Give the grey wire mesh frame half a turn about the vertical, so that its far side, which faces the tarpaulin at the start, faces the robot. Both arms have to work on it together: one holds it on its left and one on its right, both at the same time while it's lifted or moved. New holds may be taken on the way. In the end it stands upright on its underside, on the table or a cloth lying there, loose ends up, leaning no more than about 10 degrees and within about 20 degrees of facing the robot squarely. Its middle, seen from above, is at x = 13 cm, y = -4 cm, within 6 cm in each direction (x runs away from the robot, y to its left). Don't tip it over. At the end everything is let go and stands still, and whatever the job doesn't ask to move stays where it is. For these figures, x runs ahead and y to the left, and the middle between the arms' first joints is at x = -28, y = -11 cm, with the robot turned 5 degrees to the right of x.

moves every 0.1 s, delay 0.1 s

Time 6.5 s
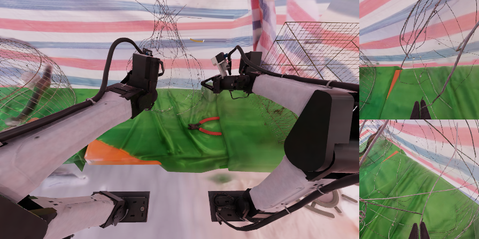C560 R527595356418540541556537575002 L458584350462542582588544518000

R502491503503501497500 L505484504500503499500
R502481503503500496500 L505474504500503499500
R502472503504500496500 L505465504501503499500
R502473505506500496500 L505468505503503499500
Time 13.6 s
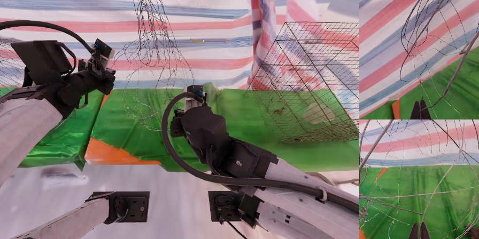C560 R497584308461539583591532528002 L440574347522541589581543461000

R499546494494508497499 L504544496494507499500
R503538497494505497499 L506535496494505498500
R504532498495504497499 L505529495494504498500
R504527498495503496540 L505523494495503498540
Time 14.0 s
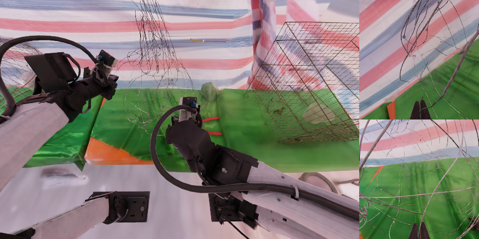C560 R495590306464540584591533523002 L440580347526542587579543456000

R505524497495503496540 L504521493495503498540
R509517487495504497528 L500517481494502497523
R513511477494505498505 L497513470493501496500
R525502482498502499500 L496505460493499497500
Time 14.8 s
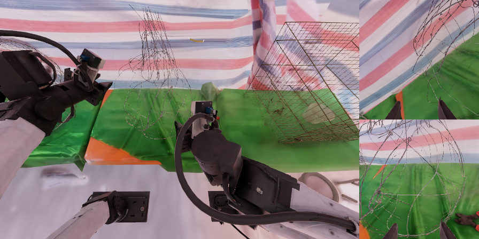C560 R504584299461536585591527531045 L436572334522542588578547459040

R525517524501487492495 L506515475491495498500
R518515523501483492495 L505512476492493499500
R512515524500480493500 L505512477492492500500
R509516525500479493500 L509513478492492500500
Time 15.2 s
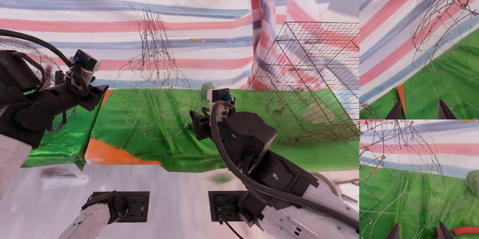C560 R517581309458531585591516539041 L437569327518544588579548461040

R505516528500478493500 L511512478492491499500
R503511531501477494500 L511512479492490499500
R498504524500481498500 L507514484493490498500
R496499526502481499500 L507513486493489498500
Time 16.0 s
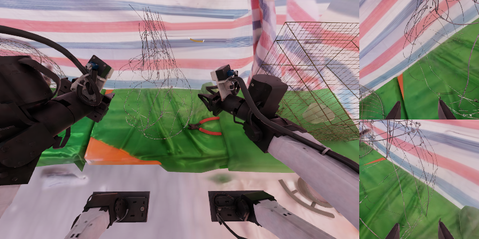C560 R523581331435530570571492570041 L446567315506549587578552465040

R497503533501485499500 L508507489495487499500
R495505533501485499500 L507506490496486500500
R493506535501484498500 L509507490496485501500
R494508531499487499500 L508506492496487501500
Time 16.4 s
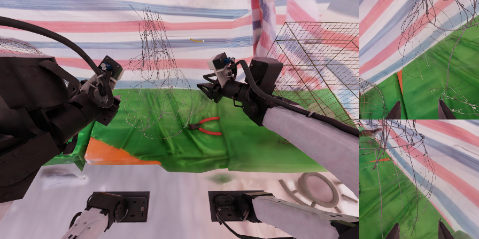C560 R521577343425527561557479580041 L453565312500551586578554468040

R492510531499486498500 L507507494496485501500
R489510534500484497500 L509508495496484502500
R491510530499488498500 L508510497496486501500
R488513528499488498500 L506511500496485502500
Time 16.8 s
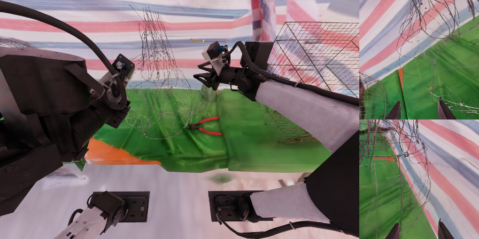C560 R518576352419528551544470585041 L458563310494552585578555472040

R486513525498488498500 L506509500497486502500
R484513527499488499500 L508508501498487502500
R485517521497490499500 L504508501499488501500
R483519516495491500500 L502509502499489501500
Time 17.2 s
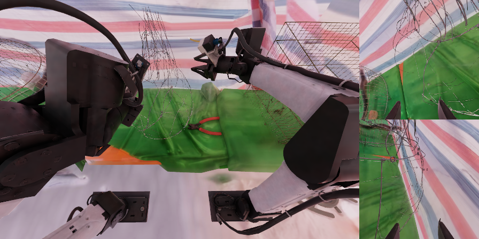C560 R515574361415529544532461586041 L463564310486554583578557476040

R484519513494493500500 L501510502498491501500
R486520511492495501500 L502511502498492501500
R491521509491497502500 L501511501498494501500
R491523508489498502500 L500512501498495501500
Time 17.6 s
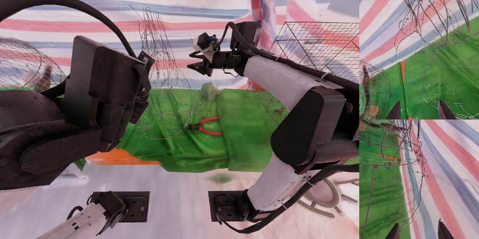C560 R511573364412529539523454586041 L464564312481554582579558481040

R491524508488499502500 L499512502498495501500
R489525508488499502500 L499513503498496501500
R489526508487499502500 L499514505498496500500
R492526508487500502500 L498513504498496500500
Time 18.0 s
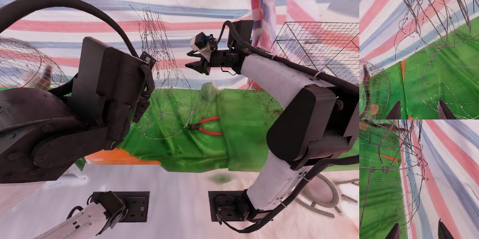C560 R509573365412529538521452585041 L464565313480554582579558481040

R495525507487501502500 L498515502497496501500
R497524506486501503500 L498515501496497501500
R497524505486501503500 L498514500497497501500
R497524505486501503500 L498514500497497501500
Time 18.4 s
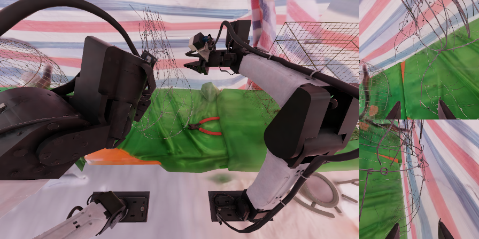C560 R508573366412529537520452585041 L465565313480553582579558482040

R498525505486501502500 L498514500497497501500
R497525505486501502500 L498514500497497501500
R497524505487501503500 L498514500497497501500
R497525506487501503500 L498514500497497501500
R497525505486501503500 L498513500497497501500
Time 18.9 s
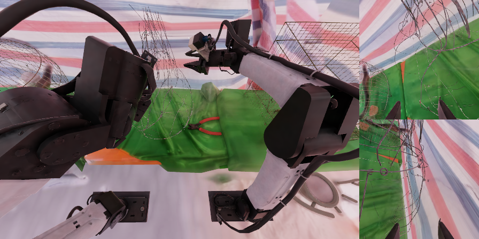C560 R508573366412529537520452585041 L465565313480554582579558482040

R497526505486501502500 L497512499497497501500
R497526505486501502500 L497510498498498501500
R498526505486501503500 L497509498498498502500
R497525505486501503500 L497509498498498502500
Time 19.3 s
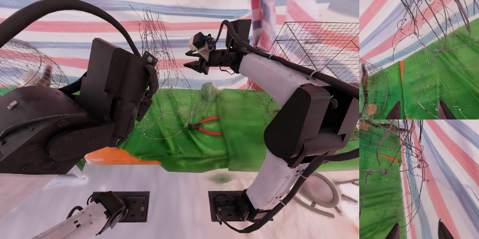C560 R508573366412529537520452585041 L465566314479554581580557482040

R497526505486501503500 L497508498498498502500
R497526505486501503500 L497508498498499502500
R498526505486501503500 L498508498498499502500
R497526505486501503500 L498509498498499502500
R497526505486501503500 L498508498498499502500
R498526505486501503500 L498509498497499502500
R497526505486501503500 L498508498
R497526505486501503500 L498508498
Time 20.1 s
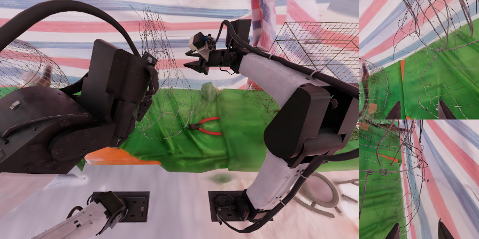C560 R508573366412529537520452585041 L464566314478554581580558483040

R497526505486501503500 L498507498
R498526505486501503500 L498506498
R498526505486501503500 L499506498
R498522504487502502500 L499506498
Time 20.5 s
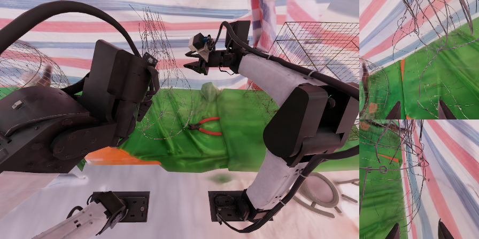C560 R508575366412529536520453586041 L464566314478554581580558483040

R498516502489502502500 L499506498
R498515502489501503500 L498506498
R498515502489502502500 L498506498
R499515502489502502500 L498505498
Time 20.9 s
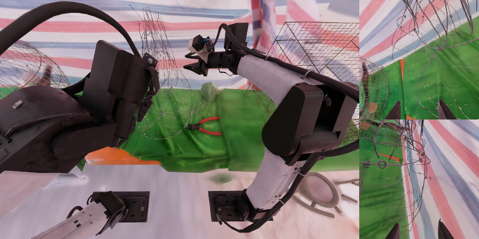C560 R508576366412530536520454587041 L464567314478555581580558483040

R499515502489502502500 L499505498
R499514502489502502500 L499505499
R499515502489502502500 L498505499
R499515502489502503500 L498505499
R499515502489502502500 L499505499
R499515502489502502500 L499505499
R499515502489502502500 L499505499
R499515502489502502500 L499505499
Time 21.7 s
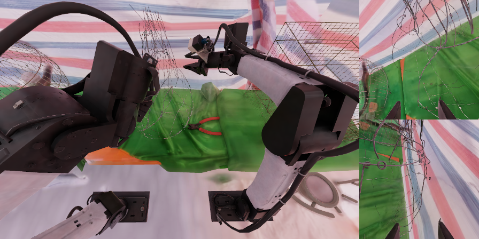C560 R507576367411529536520454587041 L464567314478555580580558483040

R499515502489502502500 L499505499
R496522503485504504500 L495510502499502501500
R492530505482506505500 L492514506499503502500
R485534507482506505500 L490517513499504502500
R480539509481506503500 L492515518500506501500
R481536510483505502500 L495514517499506501500
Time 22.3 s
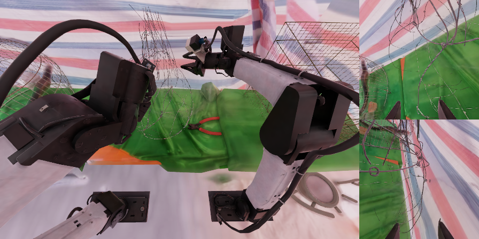C560 R503578368411528536523459588041 L460573318476554581580558485040

R484531510486505501500 L499513515498506501500
R492521509490505501500 L503509510497506501500
R496514508492504501500 L504508507497506501500
R499510507493504501460 L504505504498505501460
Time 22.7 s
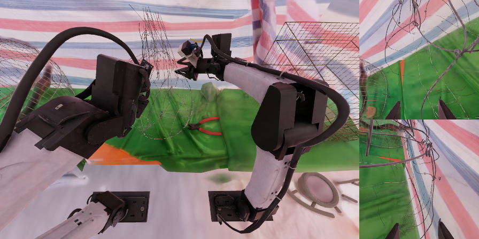C560 R498583369411530535524465590041 L459575322477554581579559483040

R499510507494503501460 L503503504499504500460
R498510507494503501485 L503503503499504500485
R498511505494502501500 L503503502499503500500
R498511505494502501500 L503503502499503500500
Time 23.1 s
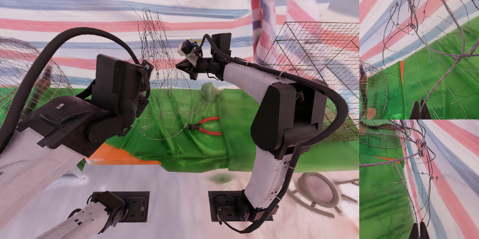C560 R498583369412530536525465590001 L459575322477554581578559482001

R499511505494502501500 L503503502499503500500
R499505505494502501500 L504497502499503499500
R498499505494502501500 L503491502499503499500
R499489505494502501500 L504481502499503499500
R499480505495502501500 L504472502500503499500
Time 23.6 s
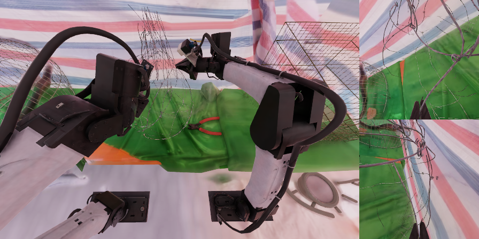C560 R498583369412531535525468591001 L459575322477556580578559481000

R500481505497503502500 L504475503501504499500
R500488505498503502500 L504482503502504499500
R501497504496503502500 L504489503501504500500
R501497504496503502500 L505489503501504500500
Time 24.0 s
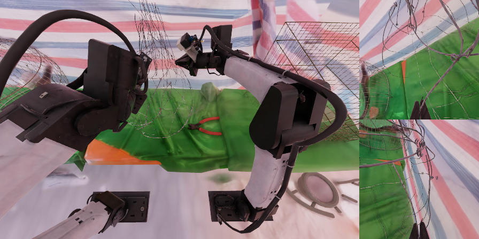C560 R498579370412531535525467591001 L459571322477556580579559482000

R501497504496503502500 L504489502501504500500
R501497504496503502500 L504489502501504500500
R501497504496503502500 L504489502501504500500
R501497504496503502500 L504489502501504500500
R501498503496502501500 L505489502501504499500
R501500503497502501500 L504492502501503499500
R502502503497502501500 L505495501501503499500
R502505502496502500500 L505496501
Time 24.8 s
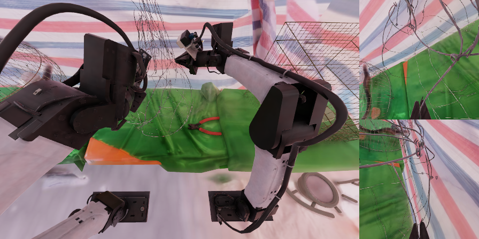C560 R497577370412530536526467591001 L459569323477555580578560482000

R502505502496502500500 L505497501
R502505502496502500500 L504496501
R502505502496502500500 L504497501
R502505502496502500500 L505497501
R502505502496502500500 L504496501
R502505502496502500500 L504496501
R502505502497502500500 L504496501
R501504502497502501500 L504496501
R501504501497501501500 L505496501
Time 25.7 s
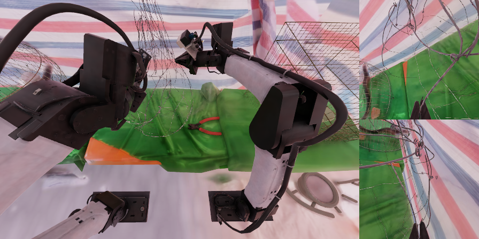C560 R497577370412530536526468591001 L459569323477555580578559481000

R506504499497505500500 L502496503500506499500
R510504496497509500500 L499496506500510499500
R518504490497516500500 L497495511500517499500
R524499484498522499500 L496494515501523499500
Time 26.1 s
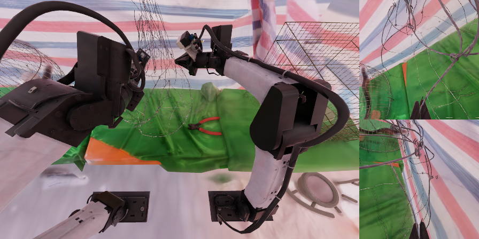C560 R498579370413530539530470591001 L457570324481557580577559477000

R526495480499525499500 L497493517501527498500
R526494479499526499500 L498494516501528498500
R524496478499526499500 L499495517501528498500
R525496478499527499500 L501495520501529498500
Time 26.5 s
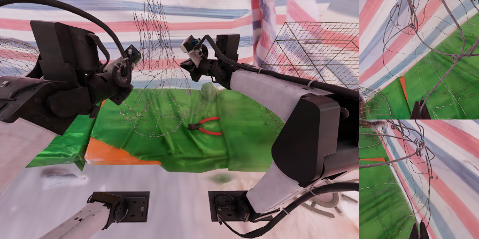C560 R504579364425532558551471581001 L453569330500558581570558458000

R525495478500528500500 L504494523502529498500
R524493477501528500500 L505493524503530498500
R521492476502528500500 L506492524503529498500
R520492475502528500500 L507492524503529498500
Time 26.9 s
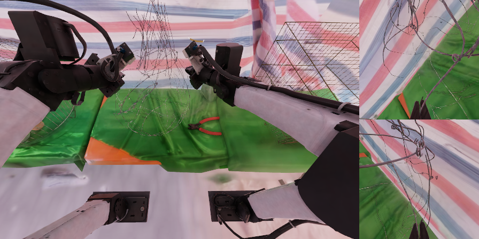C560 R510579357446534577572472563001 L451570339525559577555556438000

R517493475502528500500 L508492523503529498500
R515493474503528499500 L509493523503529498500
R514493474503528499500 L511493524503530497500
R513493473503528499500 L514494524504530497500
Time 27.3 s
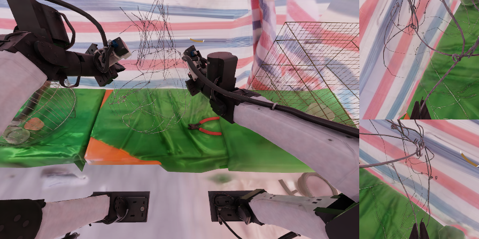C560 R511579349469535588587472541001 L450569348544560567537555425000

R512498473504528498500 L516500523504530496500
R511504472504527498500 L517505523504530496500
R510511475503524498500 L517512519503526496500
R510514479503521497500 L517516516504523495500
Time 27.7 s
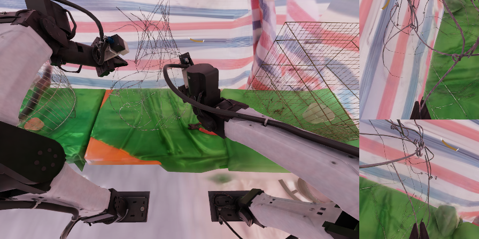C560 R511581343491535593594471520001 L451571355559560554519555418000

R509513486503514498500 L513514508503515496500
R507514492502508499500 L510513503502509496500
R507513496501504499500 L508511500501505497500
R507512497500503499500 L507512499499504497500
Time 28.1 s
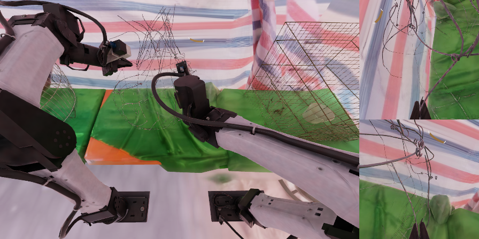C560 R511583339503532595595470507001 L454574359566558548509557419000

R507510496500502498539 L506510497498504497540
R507509495499502498539 L505508496498503497540
R506506482498501497523 L496501491497502497525
R504503469498500496500 L486494485496501497500
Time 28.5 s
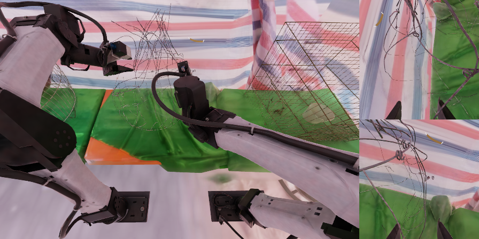C560 R512583339504531595596472505039 L454574358567557547507559419040

R510498465498496497500 L476487480498497496500
R519493468499494499500 L468484480501492496500
R523496473497492500500 L470485476500490495500
R523504482495486500500 L478485467500486494500
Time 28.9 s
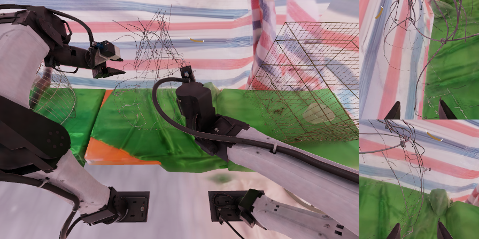C560 R514580330501532595596474508039 L445573353566558548512555418042

R526511491493482501500 L482488462500482493500
R525517496492479501495 L487495456497478491485
R517520497491475501495 L489501455494476489485
R510523498491472501500 L493508455492474489493
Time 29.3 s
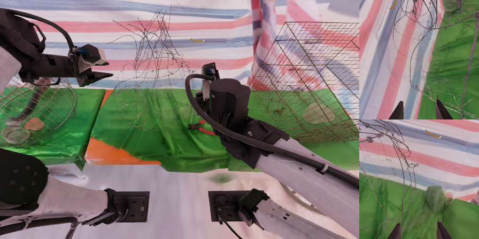C560 R525579329490536593597482517036 L438569343558553562526560425031

R506525499492471501500 L495513456491473488500
R502526499492470501500 L500518456491472488500
R499527500492469502500 L502521457491472488500
R494526498494474500500 L501519468491477490500
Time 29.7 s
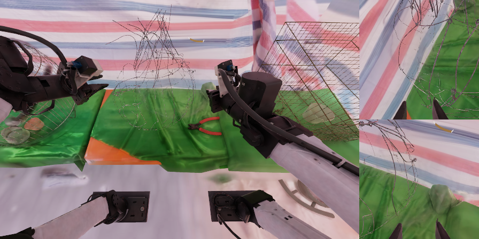C560 R532582332471542586593490535035 L438571329545550574547557433027

R492520500496474502500 L504521471492477490500
R493514503497474503500 L507525470492475490500
R496510504499478502500 L509524473493479491500
R494509505499477503500 L511521474494477491500
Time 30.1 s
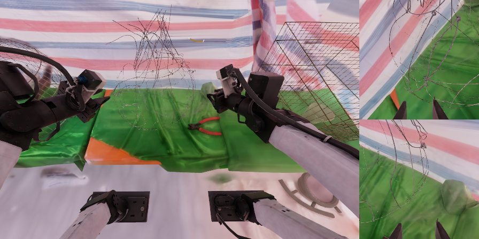C560 R534590335454547576585500552035 L440575318532550580563552442027

R493507505500477503500 L512524476494477491500
R495507505501480502500 L510525478493478491500
R494507502501482502500 L505520484495478493500
R494504501502483502500 L503521488495479493500
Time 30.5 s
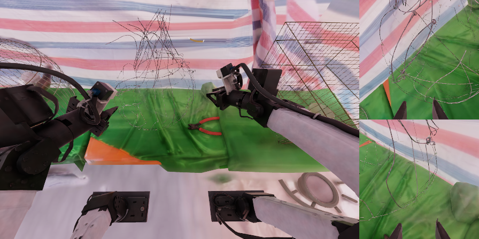C560 R534593339441548565577507564035 L447578310523550583573547451027

R496504502502485502500 L503521488495481494500
R496504500503487501500 L498518491496482495500
R497503499503488500500 L497516493497484496500
R498502499503490500500 L497516493497486496500
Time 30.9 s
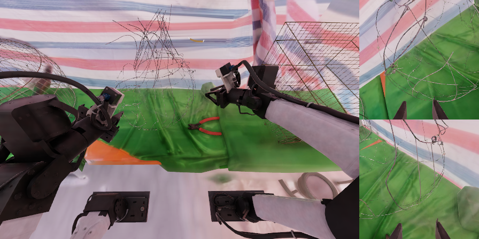C560 R533595341433547557569512571035 L451580307514551585581544461027

R499502500503491500500 L498515493497487496500
R499503500503491500500 L499516494497488497500
R500503498503492500500 L497515495497490497500
R500503498504492500500 L497515494497490497500
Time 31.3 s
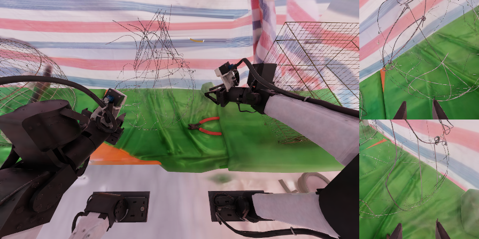C560 R532595342430547554566513574035 L453581306510550586583543465027

R500503498503492500500 L498515494497490497500
R500503498503493500500 L499515494497492498500
R500502498504494500500 L496514496497492498500
R500501497504495500500 L494512497498494499500
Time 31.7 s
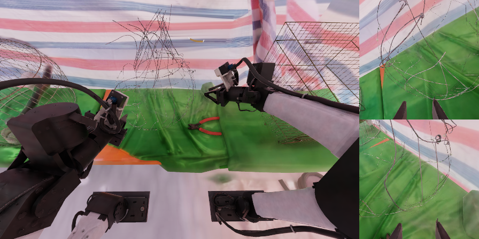C560 R532596342428547552564515576035 L453582305507551586585542469027

R501501497504495499500 L495512497498495499500
R501501497504495499500 L496513497497496499500
R501501497504495499500 L497512497497496499500
R501502497504496499500 L497512497498496499500
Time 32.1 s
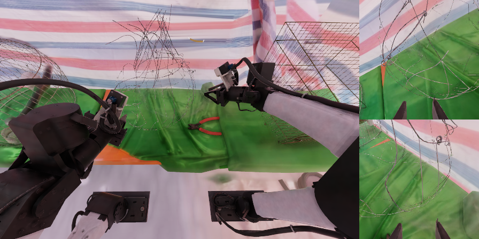C560 R532596343428546552564514576035 L453582305506551586586542470027

R501502497504496499500 L497511497498496498500
R501502496503496499500 L497511497498496498500
R501502496503496499500 L498511497498497498500
R501502497503496499500 L498511497498497499500
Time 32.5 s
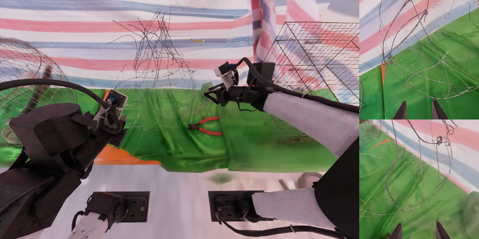C560 R532596343428546552563514576035 L453582305505551586586541470027

R501502497503496499500 L498511497498497499500
R501502497504496499500 L498511497498497499500
R501502497503496499500 L498511497498497499500
R501503496503496499500 L498511497498497499500
R501502497503496499500 L498509498498497499500
R501502496503496499500 L498505499
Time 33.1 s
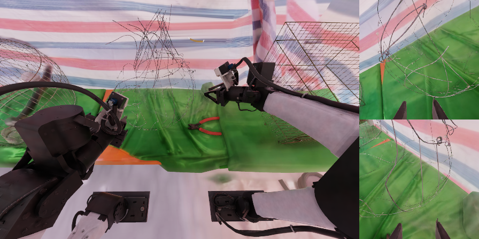C560 R532596343428546552563514576035 L453584304504552585586541471027

R501502497503496499500 L499503499
R501502497503496499500 L499503499
R501502497504496499500 L500503499
R501503496503496499500 L500503500
